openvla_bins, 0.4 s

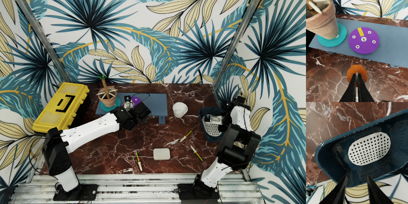R 402 149 885, 3 48 88, 25 -86 45, 44. L -127 77 819, -17 -7 98, 98 -13 16, 3. Camera 882, 2 -62 -78

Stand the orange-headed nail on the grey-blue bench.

128 128 128 128 128 128 126 160 106 145 125 150 154 0
